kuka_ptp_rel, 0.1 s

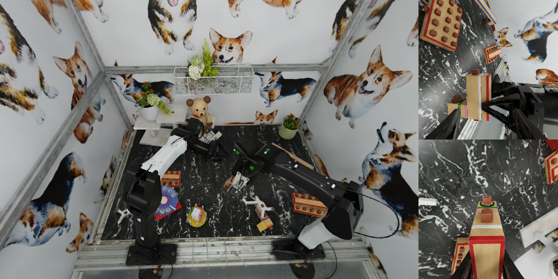R joints 42 90 82 -63 -3 -105, 253 -59 186, 21 27 -94, 49 80 34, 31. L joints -24 107 95 -51 59 -15, 324 -3 236, -15 -87 -47, -32 -41 85, 61. Camera -130 71 884, 65 -2 -76, -3 -100 0

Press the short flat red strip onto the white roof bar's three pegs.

R: PTP_REL {A1 0.06, A2 -0.06, A3 0.18, A4 0.13, A5 -0.34, A6 -0.24}
R: GRIP(0.0)
L: PTP_REL {A1 -0.14, A2 -0.06, A3 -0.53, A4 0.84, A5 0.03, A6 -0.53}
L: GRIP(61.3)
